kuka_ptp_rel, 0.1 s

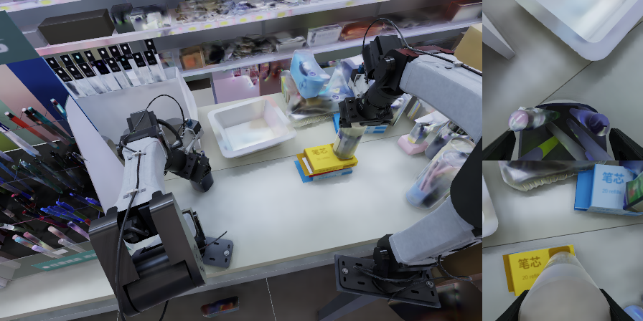R joints 12 86 74 -55 0 0, 342 -159 173, 40 9 -91, 20 -98 0, 64. L joints 31 51 34 -50 26 44, 204 270 106, 53 -18 -83, -31 -95 1, 91. Camera -180 19 630, 61 18 -77, 17 -98 -9

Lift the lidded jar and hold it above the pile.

R: GRIP(49.8)
L: PTP_REL {A1 0.03, A2 -0.17, A3 -0.06, A4 0.00, A5 0.20, A6 0.03}
L: GRIP(92.2)
